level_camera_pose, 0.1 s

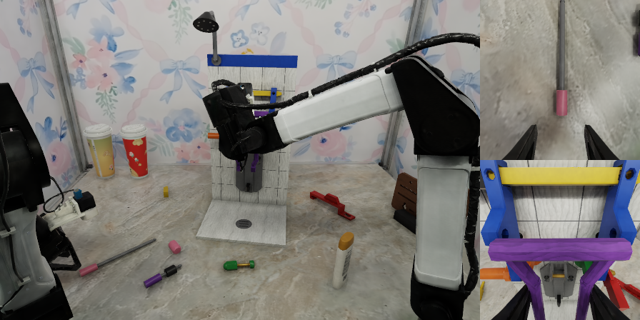R 19 232 693, 15 22 96, 99 -1 -15, 58. L -344 427 479, 35 88 33, 69 0 -72, 47. Camera 484, 0 40 92, 100 -1 0
R505558423515522596599499485058 L414607370535588533569500428047

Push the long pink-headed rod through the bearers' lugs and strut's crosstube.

R505558423515522596599499485047 L415608370535588533569500428047
